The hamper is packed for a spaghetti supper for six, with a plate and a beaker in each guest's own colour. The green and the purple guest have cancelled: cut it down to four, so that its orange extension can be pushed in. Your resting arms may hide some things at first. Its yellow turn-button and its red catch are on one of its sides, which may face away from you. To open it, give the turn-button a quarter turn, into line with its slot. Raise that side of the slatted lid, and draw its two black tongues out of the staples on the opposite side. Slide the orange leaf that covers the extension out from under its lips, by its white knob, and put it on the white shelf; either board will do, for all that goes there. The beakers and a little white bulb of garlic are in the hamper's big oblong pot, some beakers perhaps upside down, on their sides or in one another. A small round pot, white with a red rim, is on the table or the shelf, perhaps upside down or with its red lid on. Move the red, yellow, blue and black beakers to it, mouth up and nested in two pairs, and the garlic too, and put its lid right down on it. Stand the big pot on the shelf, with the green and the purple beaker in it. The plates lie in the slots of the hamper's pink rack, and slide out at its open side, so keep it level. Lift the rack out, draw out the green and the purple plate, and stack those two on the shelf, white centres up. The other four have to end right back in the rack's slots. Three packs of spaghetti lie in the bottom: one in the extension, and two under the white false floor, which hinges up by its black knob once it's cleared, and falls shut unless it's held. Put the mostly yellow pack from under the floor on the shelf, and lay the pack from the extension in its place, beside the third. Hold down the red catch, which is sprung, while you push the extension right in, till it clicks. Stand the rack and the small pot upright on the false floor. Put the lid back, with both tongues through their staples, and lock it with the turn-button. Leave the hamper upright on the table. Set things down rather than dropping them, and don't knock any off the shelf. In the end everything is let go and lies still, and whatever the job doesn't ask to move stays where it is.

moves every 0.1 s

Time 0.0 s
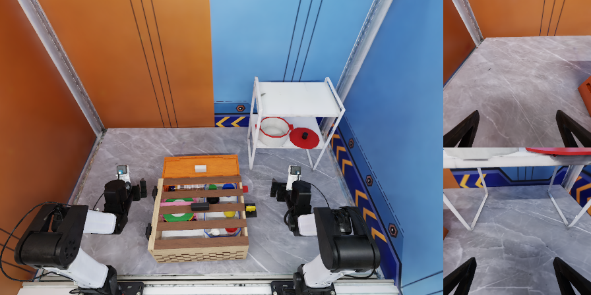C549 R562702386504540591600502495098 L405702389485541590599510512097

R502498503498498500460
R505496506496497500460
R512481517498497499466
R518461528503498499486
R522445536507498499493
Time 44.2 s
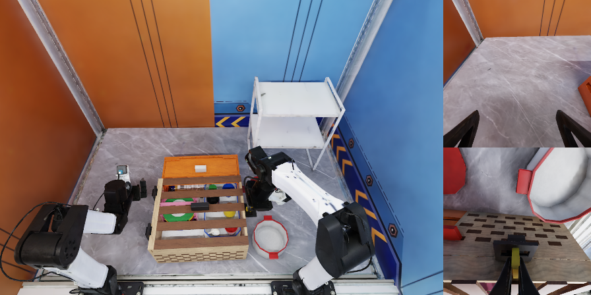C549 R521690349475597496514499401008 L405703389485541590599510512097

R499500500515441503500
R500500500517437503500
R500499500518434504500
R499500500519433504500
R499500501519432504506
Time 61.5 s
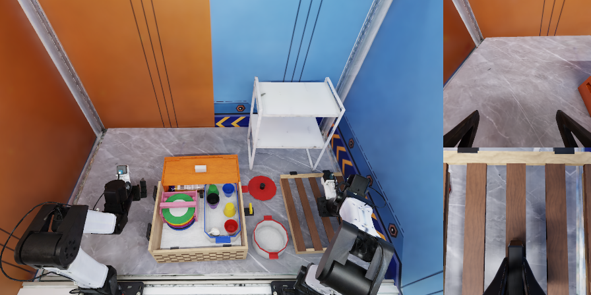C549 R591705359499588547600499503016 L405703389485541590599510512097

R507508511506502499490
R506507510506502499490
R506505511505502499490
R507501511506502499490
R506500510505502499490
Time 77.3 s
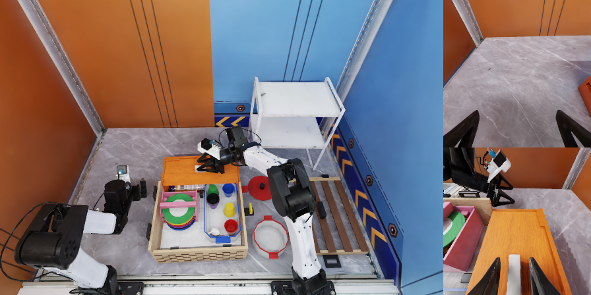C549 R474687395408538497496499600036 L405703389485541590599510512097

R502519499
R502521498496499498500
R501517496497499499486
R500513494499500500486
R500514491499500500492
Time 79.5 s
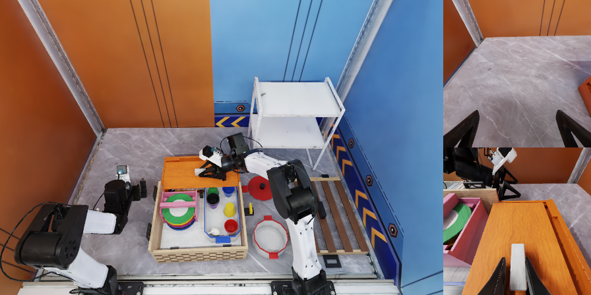C549 R475692390408539495496502600023 L405703389485541590599510512097

hold
hold
R500501500499500500478
R500501500499500500478
R500501500499500500485
R500501500500500500485
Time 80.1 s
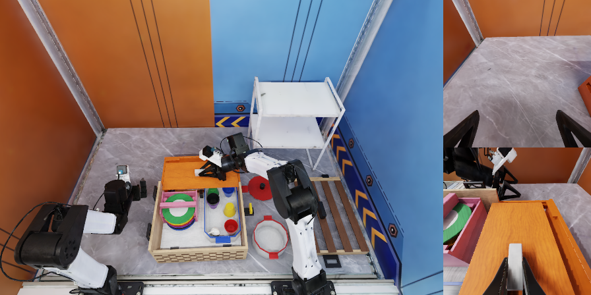C549 R476692390408539495496502600016 L405703389485541590599510512097

R500501500500500500485
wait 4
R500494498498500500490
R501488496496500499490
R501481497496500499490
R500474498497499500490
R498467512501500502490
R497459525506500504490
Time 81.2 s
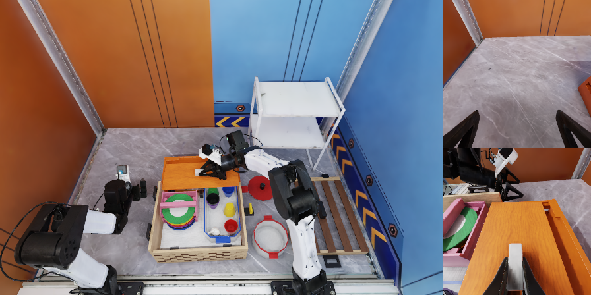C549 R476690388409541493496508600016 L405703389485541590599510512097

R498449532509508504490
R499448534508515504490
R501449522505520504490
R502439512506523505490
R504438500505523504490
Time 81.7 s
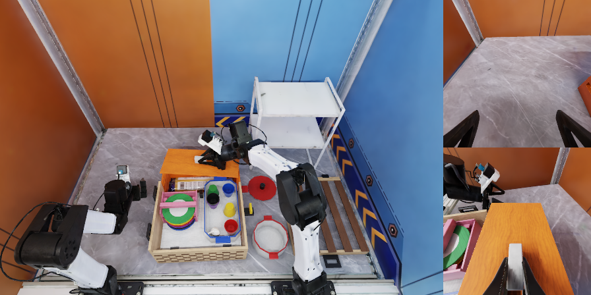C549 R477675394410542510514506599016 L405703389485541590599510512097

R503440496504523503490
R504443499505524503490
R506446501505525504490
R508450501504526503490
R510451500503526502490
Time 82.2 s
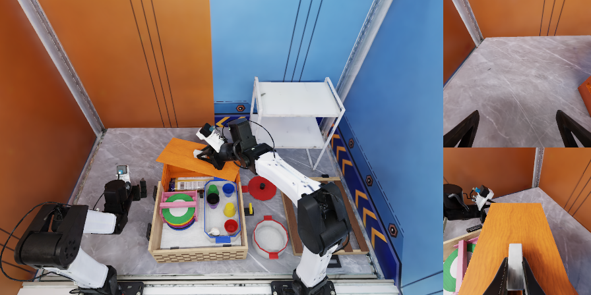C549 R478659387416544532538506592016 L405703389485541590599510512097

R511448500504526503490
R512448500504526503490
R514448501505526503490
R515448502505526503490
R519444506507525504490
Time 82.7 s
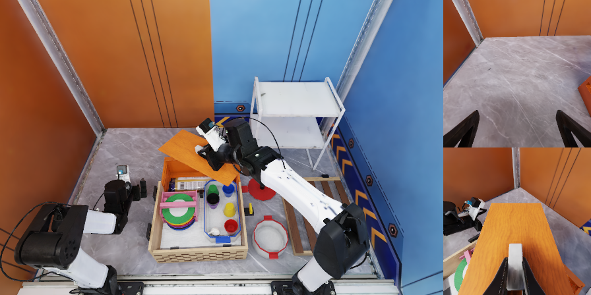C549 R481648381429548551560505580016 L405703389485541590599510512097

R523436510509525506490
R528433514512524507490
R531433516513523507490
R535435521514521508490
R538436526515519510490
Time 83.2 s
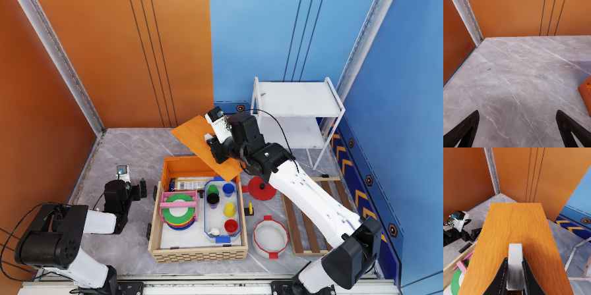C549 R490635382443546568576500564016 L405703389485541590599510512097

R542442529515517510490
R547447532514518509490
R538451526513514508490
R536450524514513508490
R537449524514513508490
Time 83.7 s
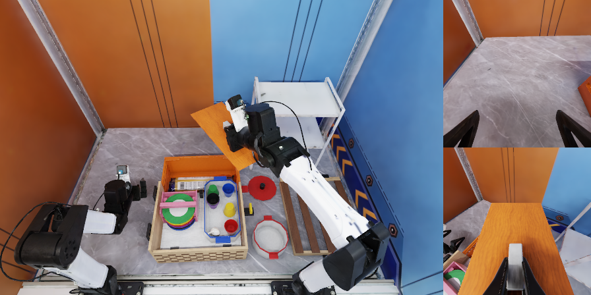C549 R503631390453543577585499552016 L405703389485541590599510512097

R535450523514512508490
R538448524515513508490
R539449524515514507490
R535451522515513507490
R537451524515513506490
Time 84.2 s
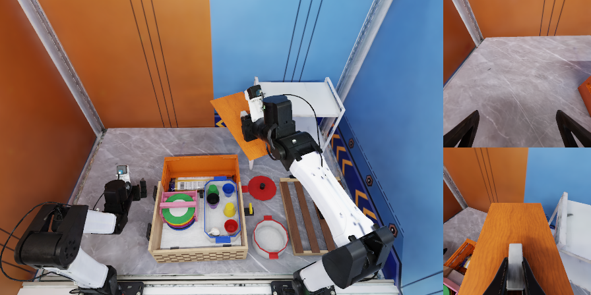C549 R518626397465539585592499539016 L405703389485541590599510512097

R539453526515514506490
R535455525514512506490
R537458528514513505490
R538460530513514505490
R535463528513513504490
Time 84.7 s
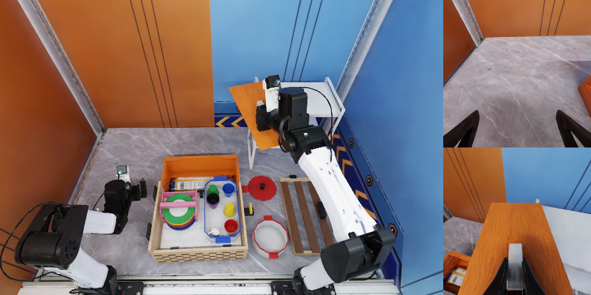C549 R529621402474536590596499528016 L405703389485541590599510512097

R538461528513514504490
R541460528514514504490
R538459526514513504490
R542460526514515504490
R542460527514515503490
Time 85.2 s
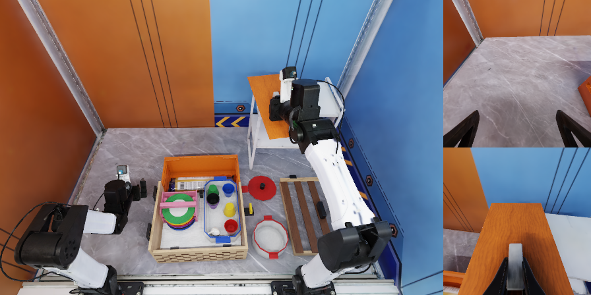C549 R543617410488533594599500513016 L405703389485541590599510512097

R539461525514514503490
R543462526513514503490
R544463526512514503490
R537464523512512503490
R539469523511512502490
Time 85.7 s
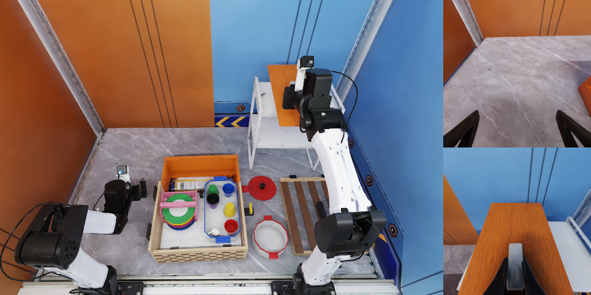C549 R556614417500531595600500500016 L405703389485541590599510512097

R541474524509512502490
R536475522509510501490
R535479524508508501490
R531483524507504502490
R530485527506502501490
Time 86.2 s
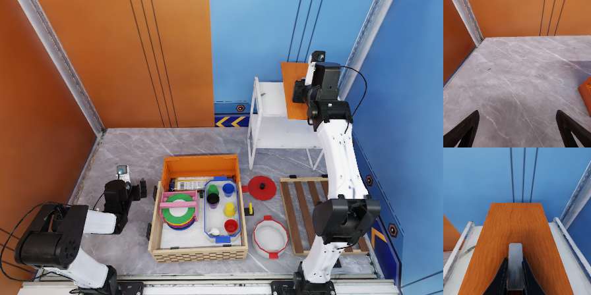C549 R567614423508533594600501492016 L405703389485541590599510512097

R531489527505501501490
R525493524504498500490
R519495521504496499490
R515495519504495499490
R512494518505495498490
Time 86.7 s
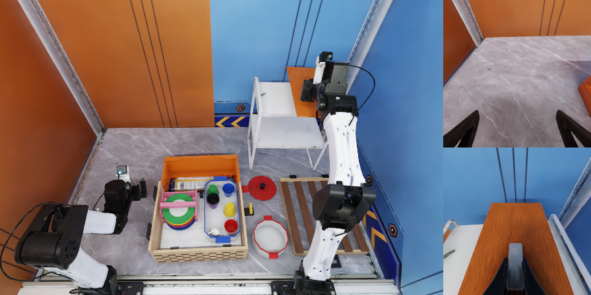C549 R575621430505540591600503493016 L405703389485541590599510512097

R511493518505496498490
R511494517505496498490
R512493516505497498490
R513492515506497498490
R512488513507498498490
